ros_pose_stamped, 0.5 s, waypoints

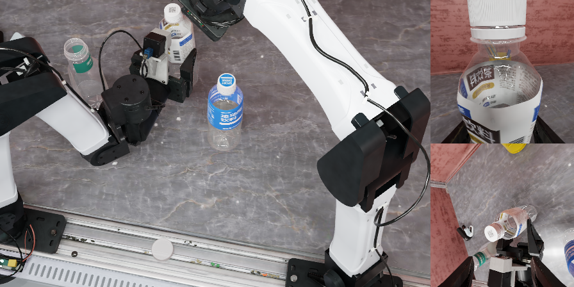R 334 22 277, 45 37 -82, -31 -79 -53, 59. L 357 64 130, 98 -19 -3, -19 -98 0, 62. Camera -171 -105 847, 44 8 -90, 18 -98 1
right_pose: {position: {x: 0.3343, y: 0.0216, z: 0.2768}, orientation: {x: -0.928, y: 0.214, z: -0.185, w: 0.241}}
right_gripper: {position: 0.0585}
left_pose: {position: {x: 0.3571, y: 0.0638, z: 0.1300}, orientation: {x: 0.715, y: -0.067, z: 0.693, w: 0.066}}
left_gripper: {position: 0.0621}

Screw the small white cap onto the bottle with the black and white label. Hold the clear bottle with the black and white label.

right_pose: {position: {x: 0.3402, y: 0.0299, z: 0.2793}, orientation: {x: -0.927, y: 0.200, z: -0.194, w: 0.251}}
right_gripper: {position: 0.0593}
left_pose: {position: {x: 0.3556, y: 0.0685, z: 0.1150}, orientation: {x: 0.727, y: -0.068, z: 0.680, w: 0.056}}
left_gripper: {position: 0.0436}
